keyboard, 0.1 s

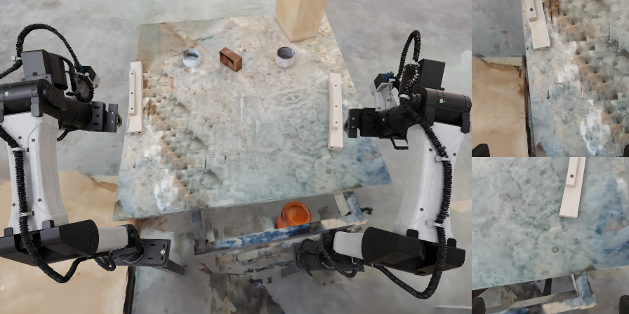R 340 550 381, -1 89 46, 100 2 -2, 94. L -346 548 397, 1 88 47, 100 1 -4, 94. Camera 850, 1 88 47, 100 -1 0

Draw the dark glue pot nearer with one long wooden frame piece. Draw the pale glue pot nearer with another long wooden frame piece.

R> d1 f3 w2 i1 L> a1 f3 w3 i1
